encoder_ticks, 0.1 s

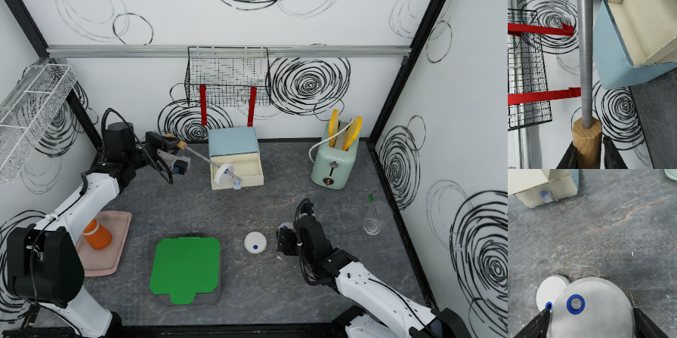R joints 30 58 25 -10 8 30, 269 -175 95, 70 24 -67, 6 -96 -28, 74. L joints -6 97 77 -5 30 102, 486 163 267, 73 -59 -35, -27 22 -94, 22. Camera -132 -48 895, 63 -2 -77, -2 -100 1
2389,2713,2337,1939,2139,2390,74,1978,3148,2929,1990,2385,3212,22

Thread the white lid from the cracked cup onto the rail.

2431,2688,2317,2031,2152,2546,60,1978,3148,2929,1990,2385,3212,0
